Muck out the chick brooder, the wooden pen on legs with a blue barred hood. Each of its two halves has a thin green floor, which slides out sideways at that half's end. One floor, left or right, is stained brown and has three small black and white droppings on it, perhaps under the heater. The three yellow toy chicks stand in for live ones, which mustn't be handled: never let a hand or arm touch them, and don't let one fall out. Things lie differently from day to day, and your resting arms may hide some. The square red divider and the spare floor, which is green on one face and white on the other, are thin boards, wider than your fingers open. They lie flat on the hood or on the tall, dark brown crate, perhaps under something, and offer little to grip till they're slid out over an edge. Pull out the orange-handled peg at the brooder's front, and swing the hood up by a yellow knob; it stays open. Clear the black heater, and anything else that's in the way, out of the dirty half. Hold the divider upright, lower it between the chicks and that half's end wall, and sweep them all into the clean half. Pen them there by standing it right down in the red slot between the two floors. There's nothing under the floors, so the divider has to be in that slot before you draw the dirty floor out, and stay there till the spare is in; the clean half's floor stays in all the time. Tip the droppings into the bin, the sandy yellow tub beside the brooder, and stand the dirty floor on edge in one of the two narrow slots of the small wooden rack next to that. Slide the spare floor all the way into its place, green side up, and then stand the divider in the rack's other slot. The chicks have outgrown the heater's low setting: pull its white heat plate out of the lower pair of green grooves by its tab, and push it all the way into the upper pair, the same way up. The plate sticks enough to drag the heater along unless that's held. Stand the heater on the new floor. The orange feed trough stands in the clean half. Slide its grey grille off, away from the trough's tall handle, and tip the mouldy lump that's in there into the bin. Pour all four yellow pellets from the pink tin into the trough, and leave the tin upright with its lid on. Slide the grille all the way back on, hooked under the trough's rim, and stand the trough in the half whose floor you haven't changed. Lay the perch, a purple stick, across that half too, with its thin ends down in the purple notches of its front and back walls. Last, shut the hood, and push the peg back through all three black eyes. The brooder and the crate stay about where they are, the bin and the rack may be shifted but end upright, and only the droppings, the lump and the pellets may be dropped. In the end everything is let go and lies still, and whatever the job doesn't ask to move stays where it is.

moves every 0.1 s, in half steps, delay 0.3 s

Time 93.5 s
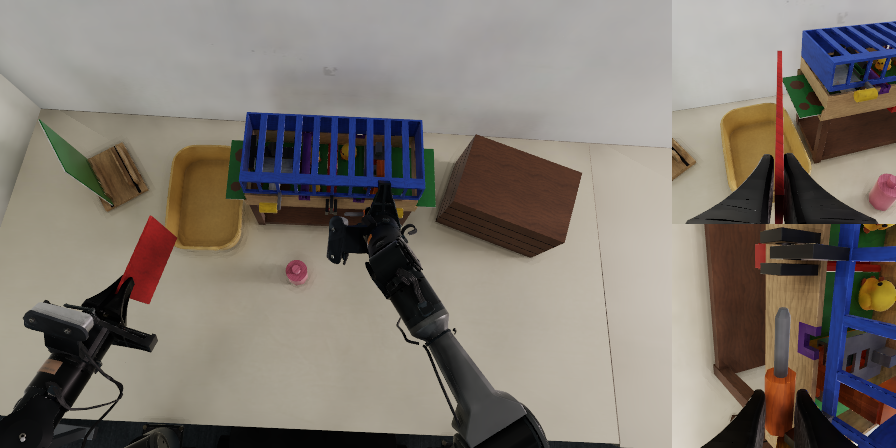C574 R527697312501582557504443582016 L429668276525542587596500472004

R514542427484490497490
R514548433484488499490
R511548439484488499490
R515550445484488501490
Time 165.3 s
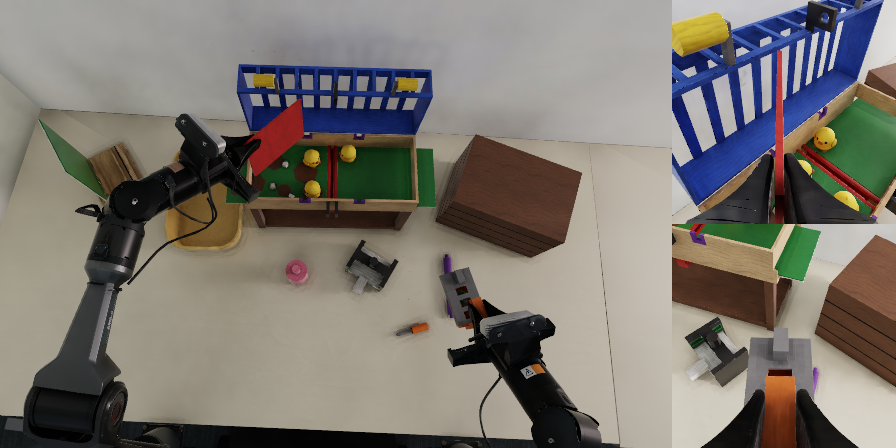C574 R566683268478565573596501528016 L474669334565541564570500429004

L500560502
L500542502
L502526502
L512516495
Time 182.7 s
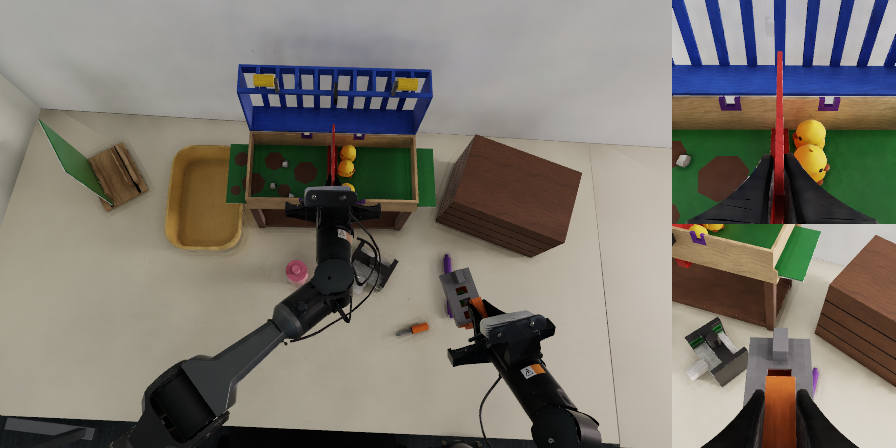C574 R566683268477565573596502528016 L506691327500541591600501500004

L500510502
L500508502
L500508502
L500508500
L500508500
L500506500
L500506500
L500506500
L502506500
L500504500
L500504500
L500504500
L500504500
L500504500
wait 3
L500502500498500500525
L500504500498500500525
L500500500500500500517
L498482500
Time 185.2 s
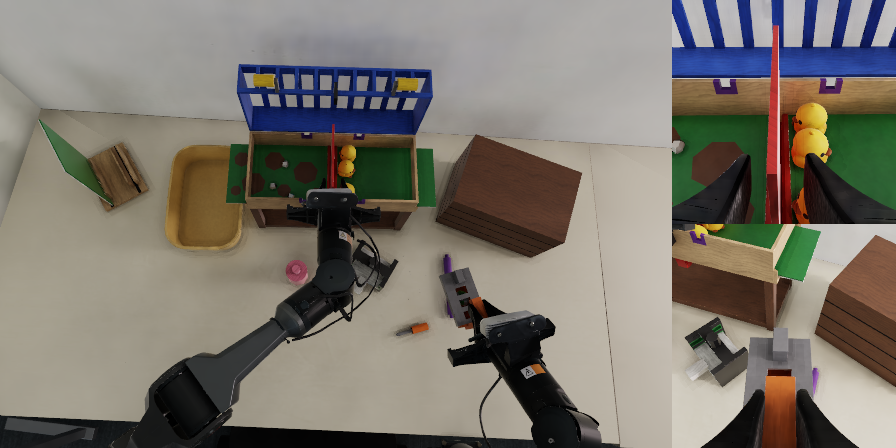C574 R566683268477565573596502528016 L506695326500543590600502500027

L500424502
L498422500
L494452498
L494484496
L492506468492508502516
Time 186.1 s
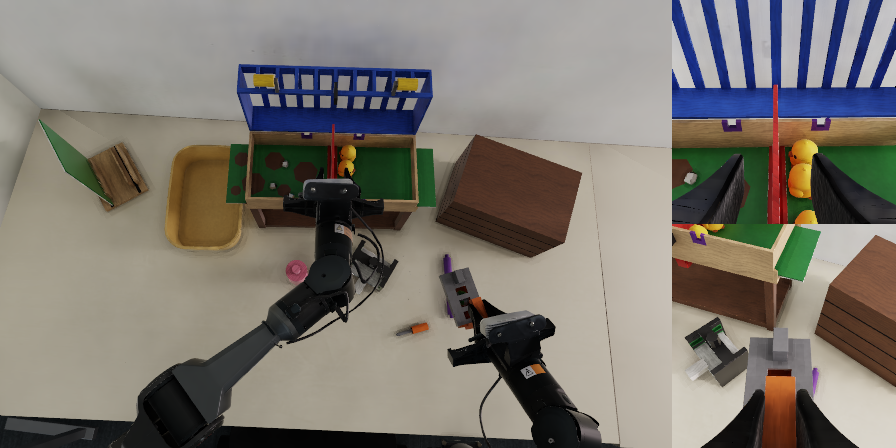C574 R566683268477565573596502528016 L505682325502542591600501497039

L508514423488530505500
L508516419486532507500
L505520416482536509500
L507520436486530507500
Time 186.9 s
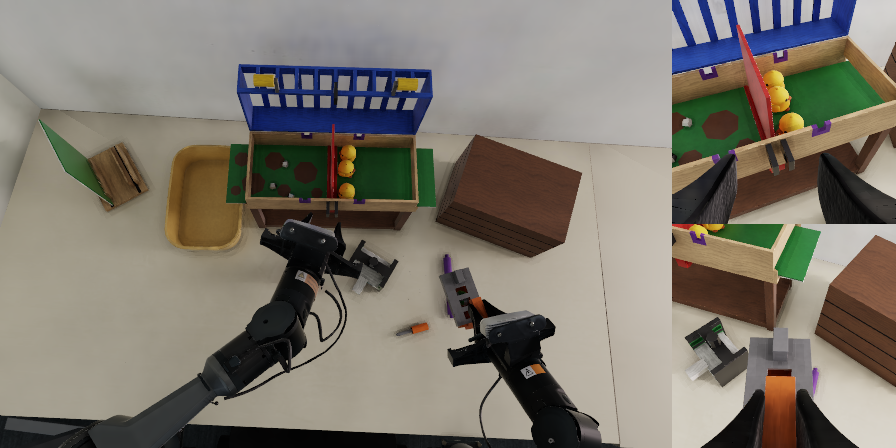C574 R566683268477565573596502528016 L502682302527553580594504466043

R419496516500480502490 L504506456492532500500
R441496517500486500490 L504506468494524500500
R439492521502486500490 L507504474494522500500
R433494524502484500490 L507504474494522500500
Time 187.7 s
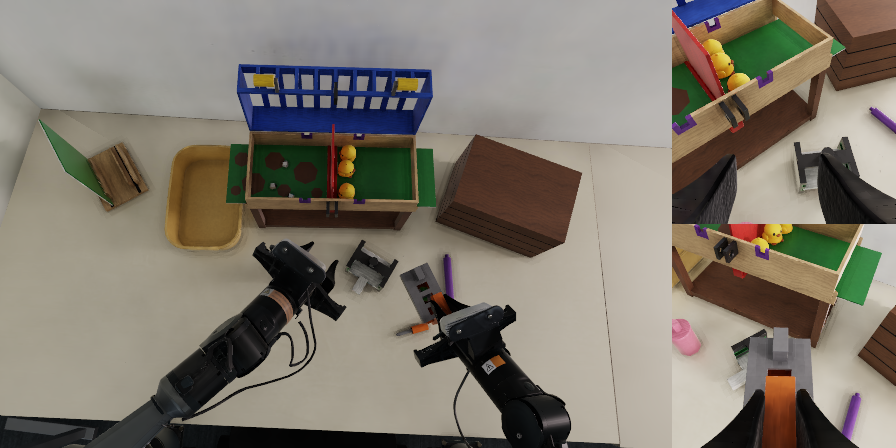C574 R547683271464565567589503545016 L502682287548562562577503437043

R419492526504480500490 L502506472492524502500
R433492524504484500490 L503510474492520502500
R443492521504488500490 L503508482494512500500
R449492519504488500490 L503508490494506500500
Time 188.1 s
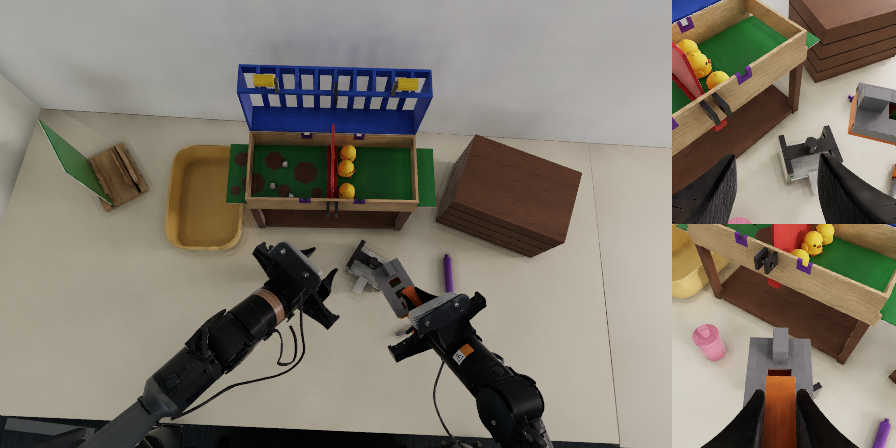C574 R537683273459565564585503552016 L502681285554563556571501429043

R455494518504490500490 L502510494
R459494516502490500490 L502510496
R465494514502492500490 L502508496
R471494512502494500490 L502506498
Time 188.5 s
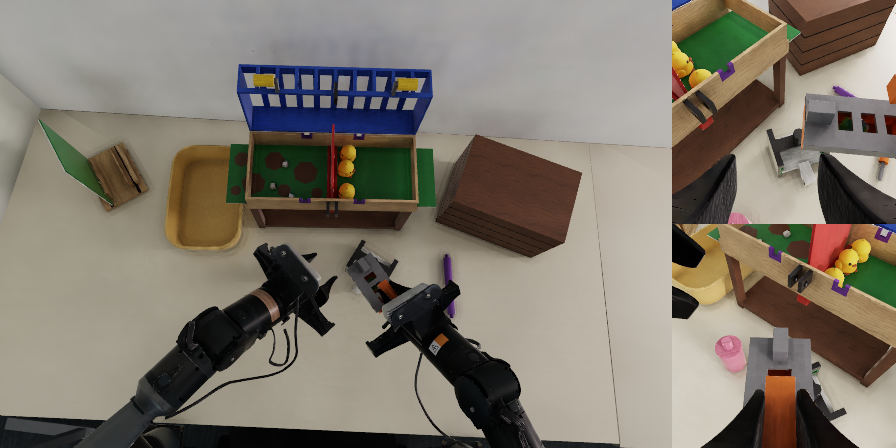C574 R528683275453564561581503559016 L502681283558564551566501425043

R472494510502494500490 L502506498
R475494511504494500490 L500506500
R477494511504494500490 L500504500
R477494511
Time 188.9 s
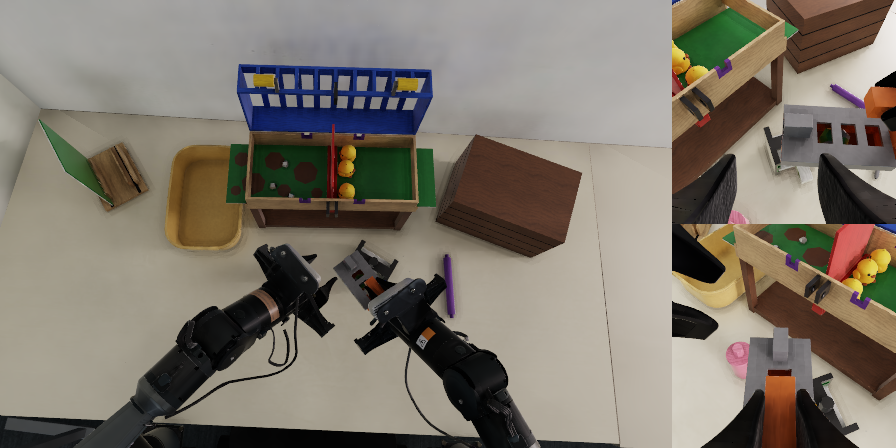C574 R523682276451564558578503562016 L502682282558565550566499425043

R481494511 L500504500
R484492509
R492494508
R494494508
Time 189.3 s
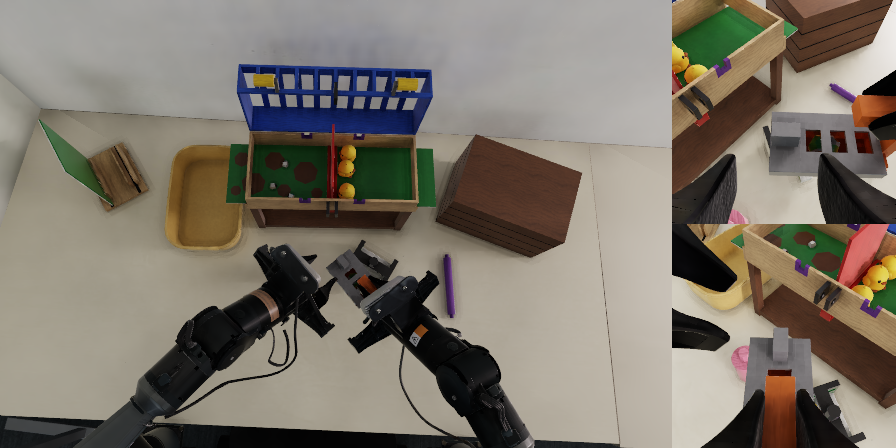C574 R520682277449564558577503564016 L502682282558565549566499424043

R494496508
R494496508
R496496506
R498498504
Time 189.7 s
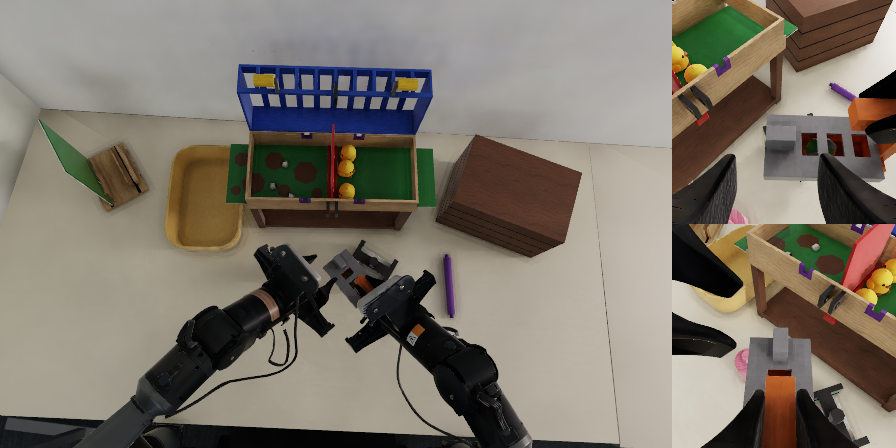C574 R519682277449564557576503564016 L502682282558565549566499424043

hold
hold
hold
hold
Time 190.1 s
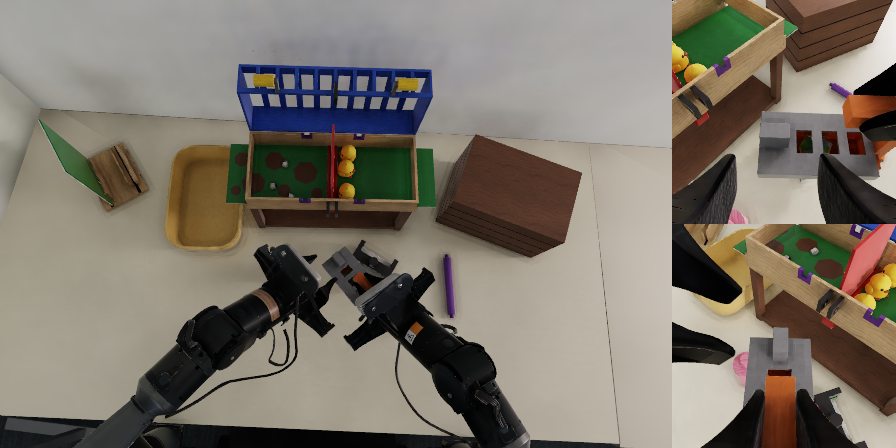C574 R519682278449564558576502564016 L502682282558565549566499424043

L513508513502500500500
L521514525504502502500
L528514531
L525502527508502500500
L523494523508502498500
L521492519508502496500
L519492519508500496500
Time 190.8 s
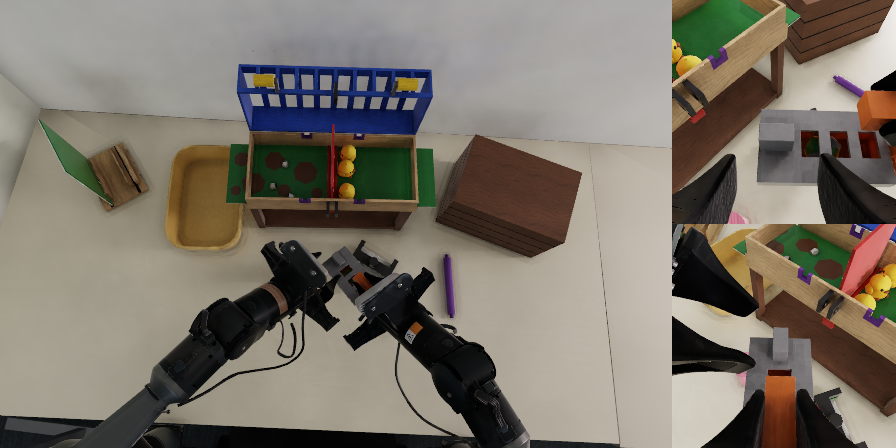C574 R519682278449564558576502564016 L505688285556567548565500424043

L517492517506500496500
L517492515506500496500
L519492515506500496500
L519490513506500496500
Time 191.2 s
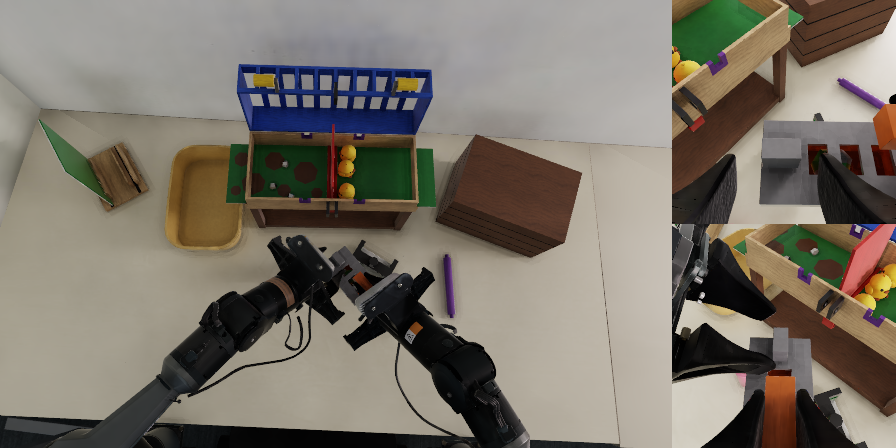C574 R519682278449563558576502564016 L506689287556567549565501424043

L515486509506500496500
L512482505506502496500
L510480503506502496500
L510482503506502496500
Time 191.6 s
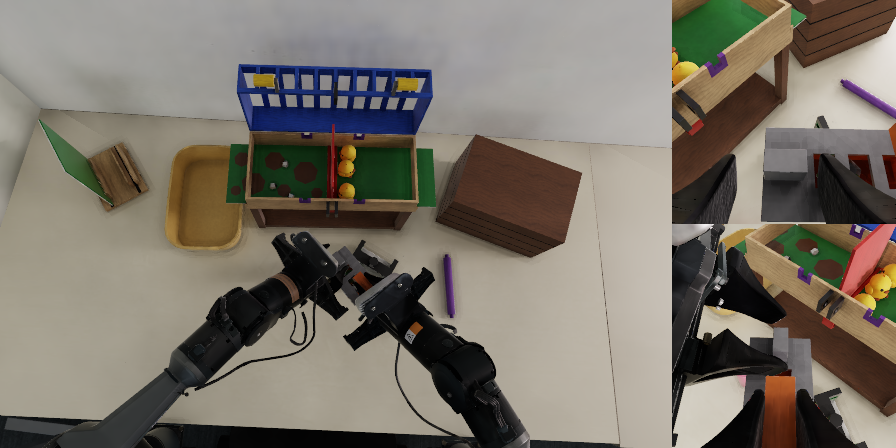C574 R519682278449563558576502564016 L508691289556567549565501424043

L510482503506502496500
L508484504
L506490500
L504496500
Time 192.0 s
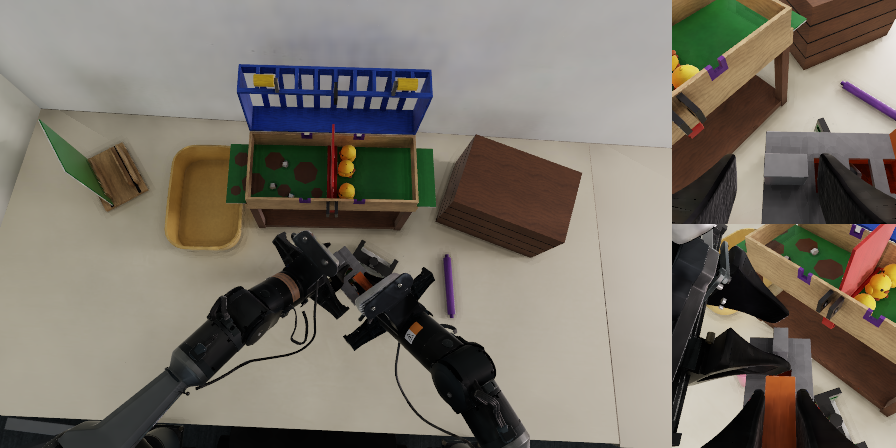C574 R519682278449563558576502564016 L508690289556566550565501424043

hold
hold
L500500500500500500460
L500500500500500500460
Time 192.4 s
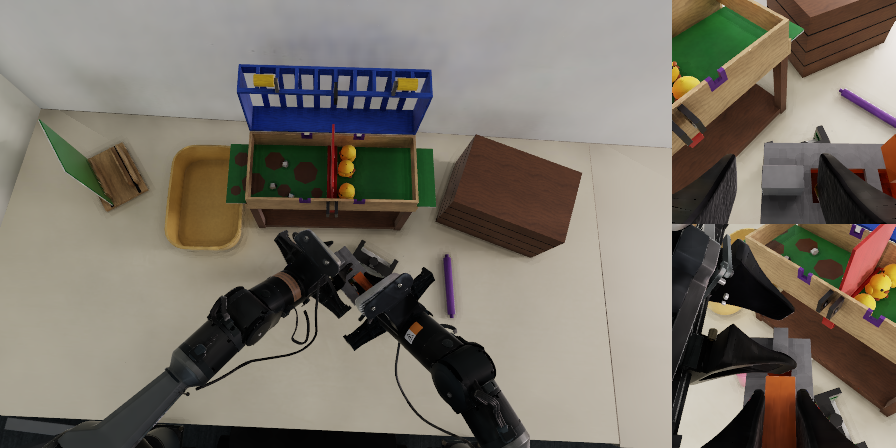C574 R519682278449563558576502564016 L509689290557565550565501424043

L500500500500498500471
L500500500500498500479
L500500500500500500479
L498500500500500500479
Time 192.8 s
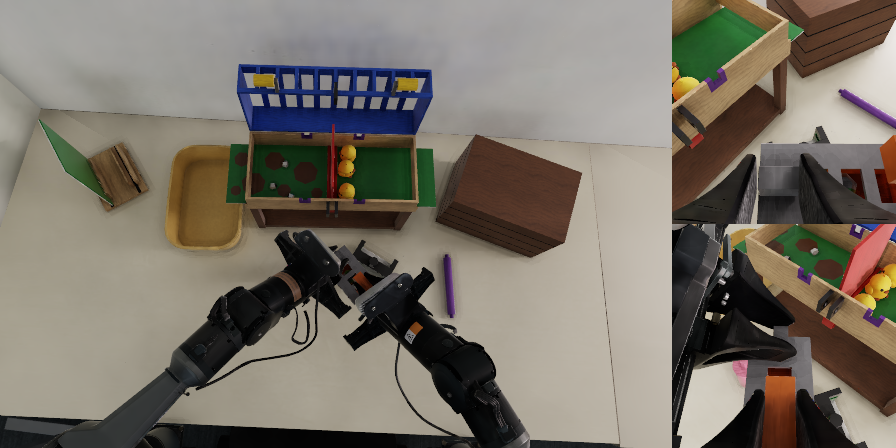C574 R519682278449563558576502564016 L509689290558565550565501424021

L485500517
L470500534
L460498546
L455500551
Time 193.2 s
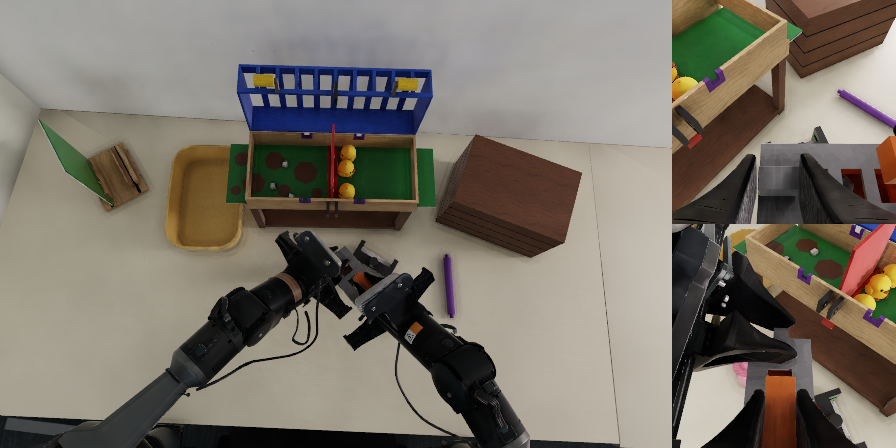C574 R519682278449563558576502564016 L509689289558565550564501424021

L455500549
L457500548498500502490
L458500544
L464502536
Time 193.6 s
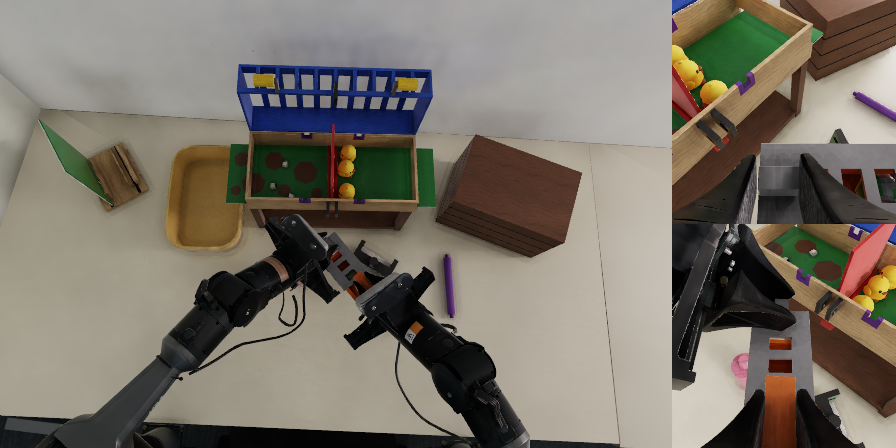C574 R519682278449563559576502564016 L504688297558564551565502424021

L470502530
L481502517
L485502513
L487502513
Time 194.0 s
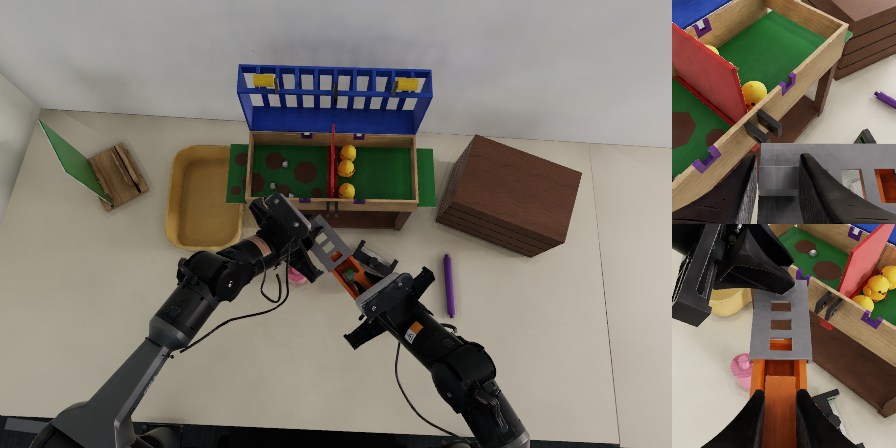C574 R519682278449563559576502564016 L498688304557564551565502424021

L485502513
L485502513
L485502513
L487502511
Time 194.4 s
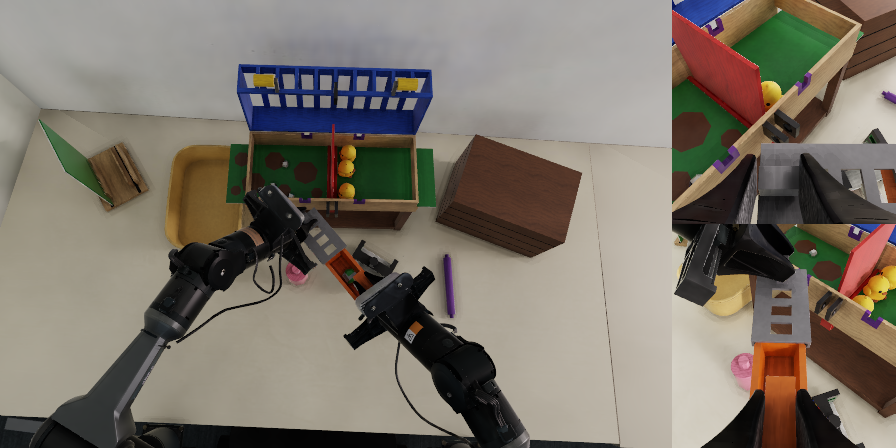C574 R519682278449563559576502564016 L495688307557564551565502424021

L488502509
L492502502
L494500498
L498502496
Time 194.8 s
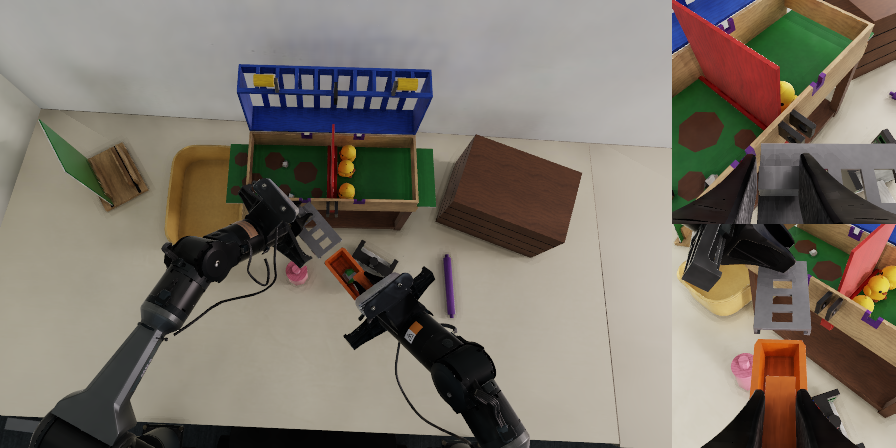C574 R519682278449563559576502564016 L493688310557564551565503424022

L498500496
L498500496
L498500496
hold
hold
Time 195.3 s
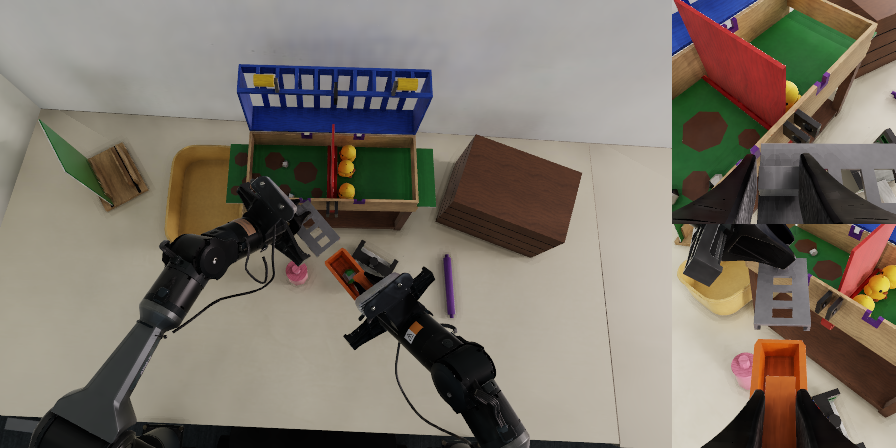C574 R519682278449563558576502564016 L493688310557564551565502424022

hold
hold
hold
L483482485
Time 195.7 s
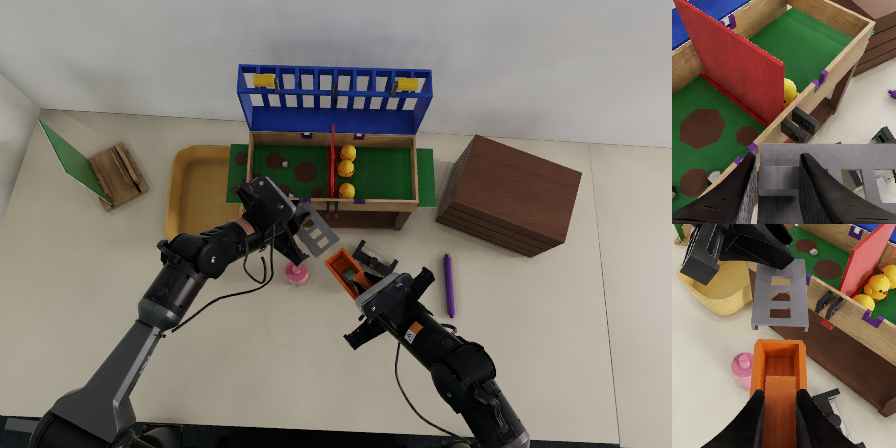C574 R519682278449563558576502565016 L492688310558565550564501424022

L464462470
L440478469498488504490
L427506476498478508490
L427532486495474510490
L423542488497472510490
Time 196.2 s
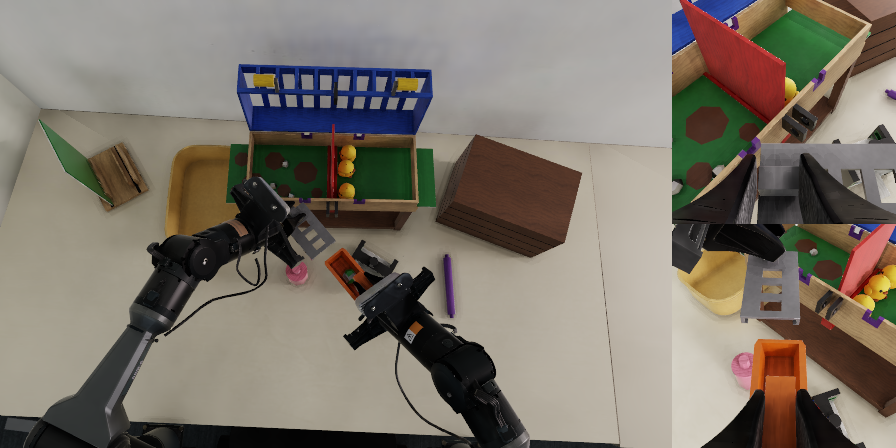C574 R519682278449563558576502565016 L489685308558564550565501424022

L419538486500470508490
L417534484504468506490
L419534480506470506490
L421534476506472504490
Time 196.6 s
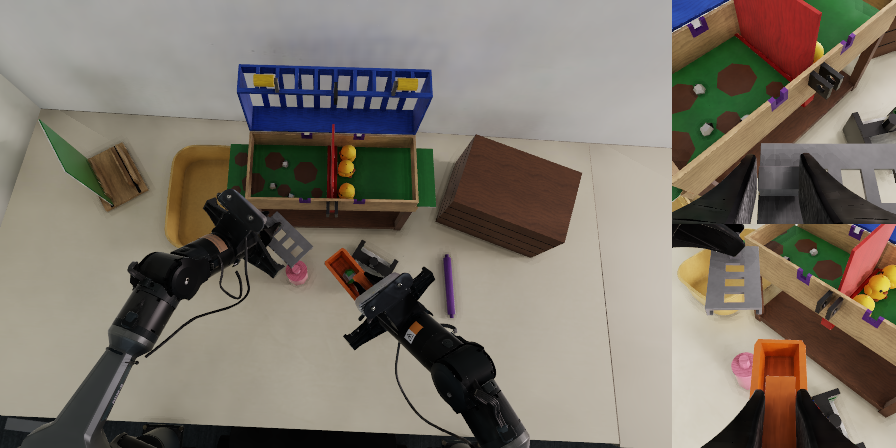C574 R519682278449563558576502565016 L476690304546569555575503434022

L422534472506474504490
L426534466508474504490
L430536460508476502490
L434536458508478502490
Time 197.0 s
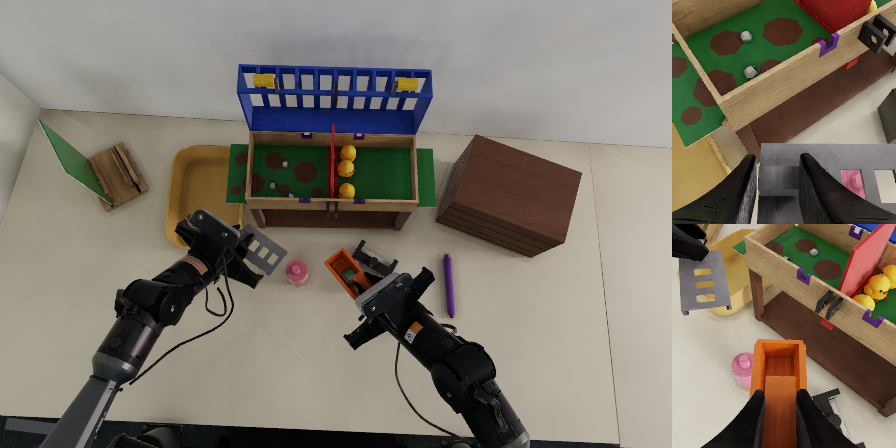C574 R519682278449563558576502565016 L465695300537570562583505445022

L437538455510480501490
L439540455510480499490
L441540455510482499490
L442544463510480499490
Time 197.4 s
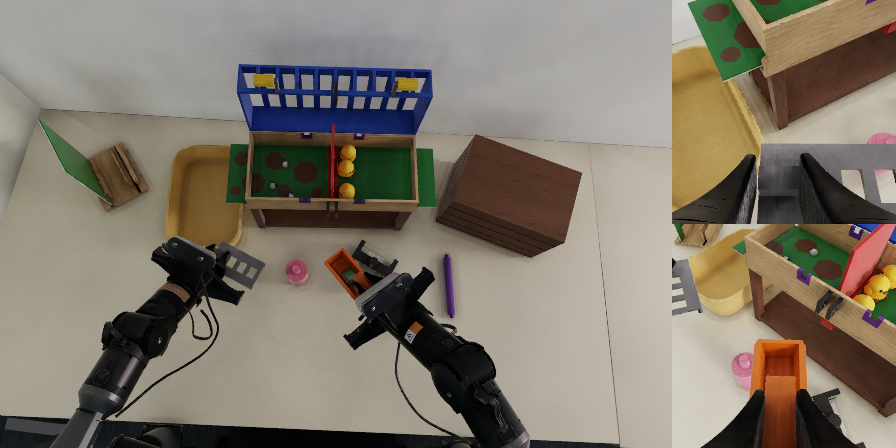C574 R519682278449563558576502565016 L453702291526568568590507458022

L440550469510480499490
L441552475510478499490
L439554485508478502490
L438554495506476502490
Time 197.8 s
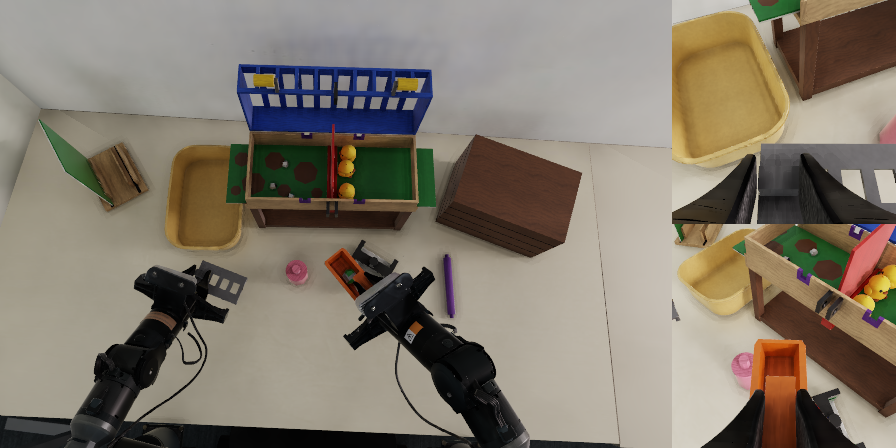C574 R519682278449563558576502565016 L444709285520566572594508467022

L438554501506474502490
L438562507504474502490
L440562509502476502490
L447554511502480500490
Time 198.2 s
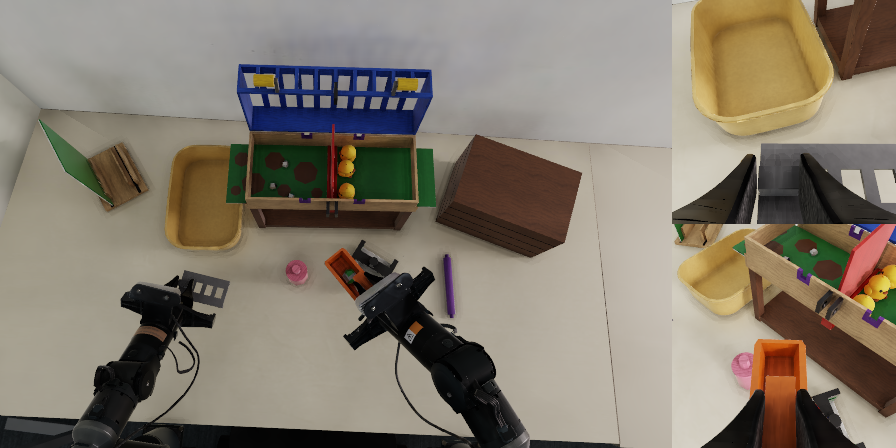C574 R519682278449563558576502565016 L433719282508564576598509482022

L460540508502484498490
L476538503502490494490
L488536499502494492490
L494536496501496490490
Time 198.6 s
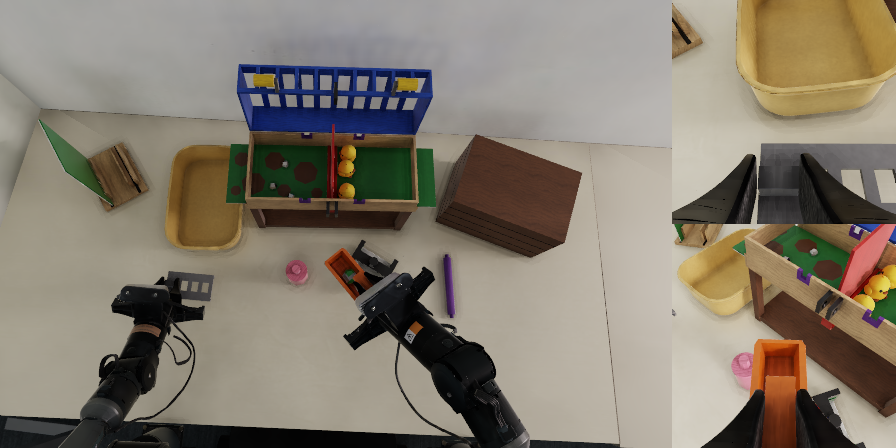C574 R519682278449563558576502565016 L424727284498565576599510494022

L498530496502498492490
L500524496502498492490
L500522496502500494490
L502520496502500494490
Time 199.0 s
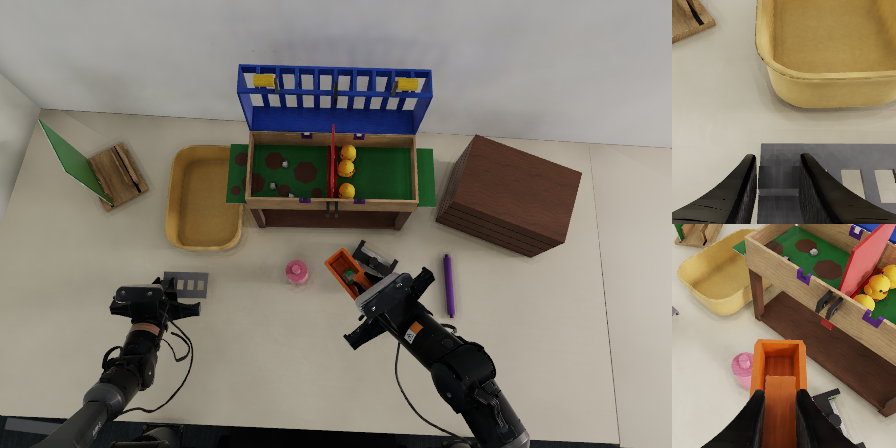C574 R519682278449563558576502565016 L421733285496565576600506500022

L502520494502500494490
L502520494502500492490
L504514494
L508510494
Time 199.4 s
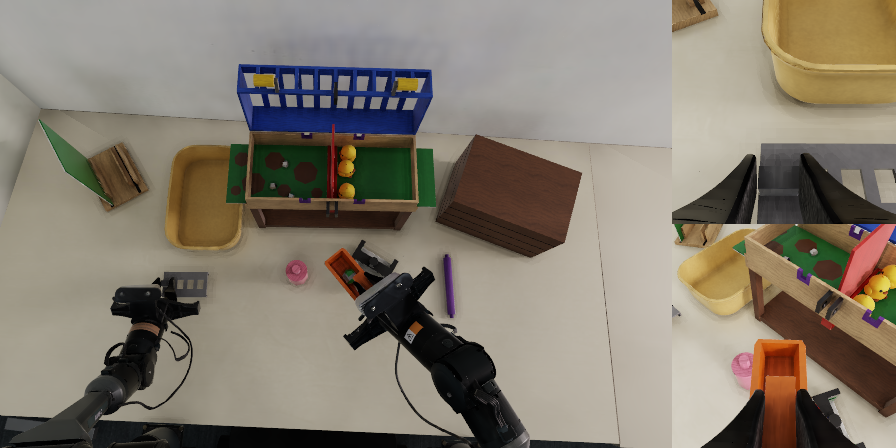C574 R519682278449563558576502565016 L420736285497564576600503502022

L508506494
L508504492
L508504492
L508504492
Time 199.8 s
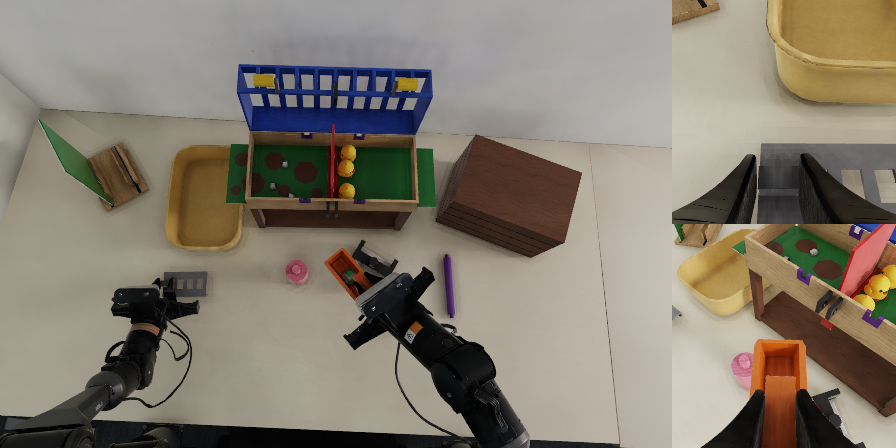C574 R519682278449563558576502565016 L419738285497564577600501503022

L506504494
L504502496
hold
hold
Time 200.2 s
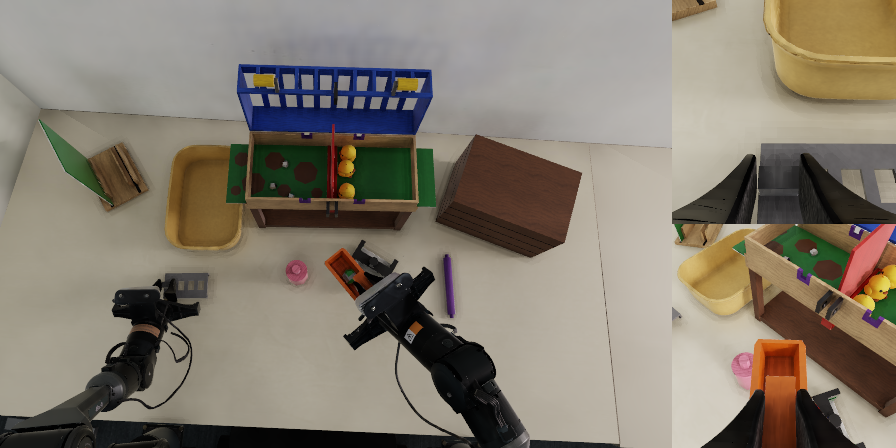C574 R519682278449563558576502565016 L420738285498564577600500502022

hold
L500510500
L500518502
L500522502
L500520502
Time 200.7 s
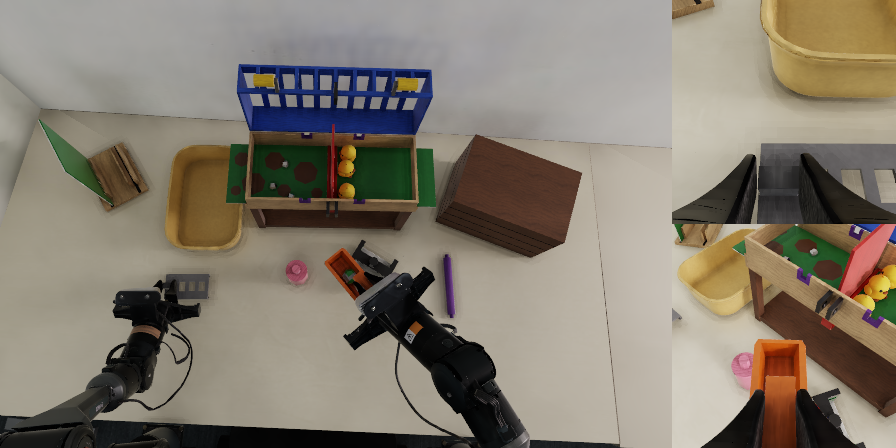C574 R519682278449563558576502565016 L420738284499564577600500502022

L500516502
L498514500
L498514500
L498514500
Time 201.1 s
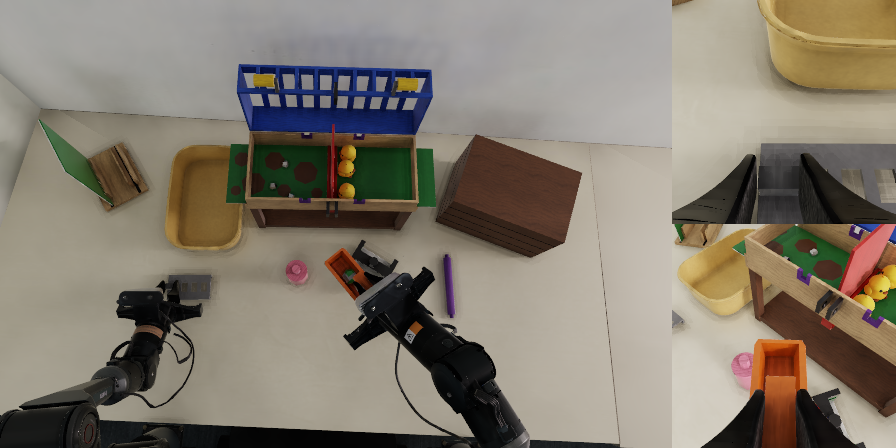C574 R519682278449563558576502565016 L421742284500564577600499502022

L498510500
L498504500
hold
hold
